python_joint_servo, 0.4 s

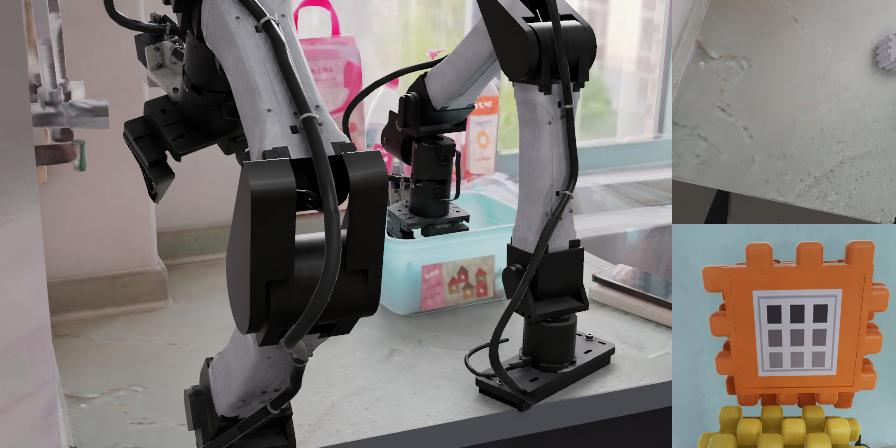R joints -17 94 56 -48 0 1, 274 -316 45, 8 -2 -100, -32 -95 0, 54. L joints -24 44 78 -87 0 -19, 133 172 304, 56 -25 -79, -15 -97 20, 92. Camera -646 738 558, 69 -66 -30, -69 -72 0
right.servo_j([-0.303, 1.644, 0.981, -0.839, 0.004, 0.020])
right.gripper.move(0.054)
left.servo_j([-0.419, 0.765, 1.364, -1.513, 0.003, -0.328])
left.gripper.move(0.092)

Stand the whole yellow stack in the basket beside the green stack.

right.servo_j([-0.367, 1.547, 0.977, -0.906, -0.009, -0.051])
right.gripper.move(0.044)
